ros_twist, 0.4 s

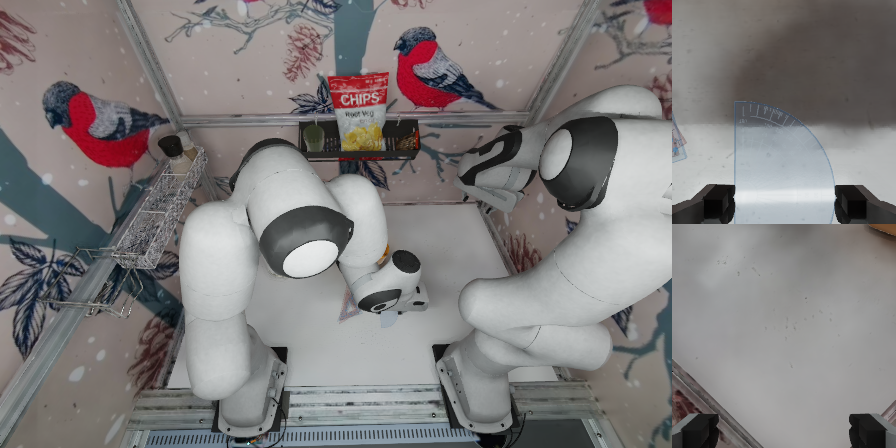R 459 -415 210, 0 1 -100, 72 70 1, 73. L 154 -94 52, 0 1 -100, -3 -100 -1, 55. Camera -210 69 894, 65 0 -76, -1 -100 -1

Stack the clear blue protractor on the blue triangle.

right_twist: {linear: {x: 0.000, y: 0.000, z: 0.000}, angular: {x: 0.00, y: 0.00, z: 0.00}}
right_gripper: {position: 0.074}
left_twist: {linear: {x: 0.036, y: 0.129, z: 0.004}, angular: {x: 0.00, y: 0.01, z: -0.26}}
left_gripper: {position: 0.053}
